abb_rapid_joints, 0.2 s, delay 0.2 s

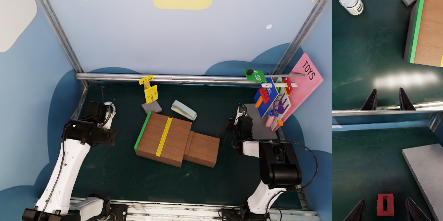R joints 1 104 42 32 8 4, 458 -317 60, 85 -12 -51, -14 -99 0, 55. L joints -6 70 78 -76 0 -2, 252 272 235, 38 -4 -92, -10 -100 0, 33. Camera -100 17 963, 56 4 -83, 4 -100 -1
T_ROB_R: MoveAbsJ [1.1,104.2,41.9,31.6,8.0,4.0], vmax, fine, tool0;
T_ROB_R: g_MoveTo 54.7;
T_ROB_L: MoveAbsJ [-6.3,69.8,78.4,-75.5,-0.2,-1.7], vmax, fine, tool0;
T_ROB_L: g_MoveTo 33.1;

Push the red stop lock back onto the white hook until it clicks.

T_ROB_R: MoveAbsJ [1.5,104.2,40.9,32.5,9.3,4.8], vmax, fine, tool0;
T_ROB_R: g_MoveTo 55.5;
T_ROB_L: MoveAbsJ [-6.2,69.7,78.5,-76.0,-0.2,-1.7], vmax, fine, tool0;
T_ROB_L: g_MoveTo 33.5;
